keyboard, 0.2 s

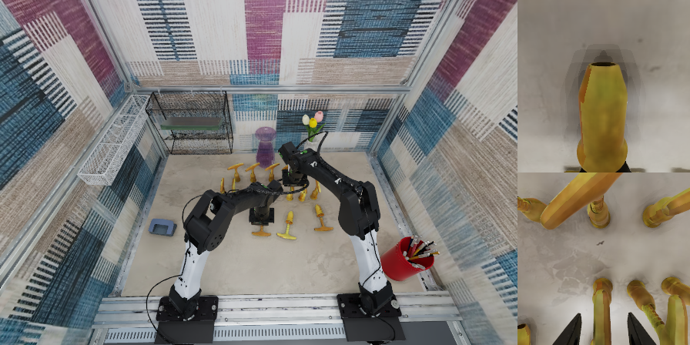R 139 780 569, 0 96 30, 100 -1 2, 38. L 5 871 419, 0 100 1, 100 0 -4, 10. Camera 883, -1 78 63, 100 1 0

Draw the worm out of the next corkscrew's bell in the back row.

R> d1 r2 s2 x1 L> r1 s1 x10
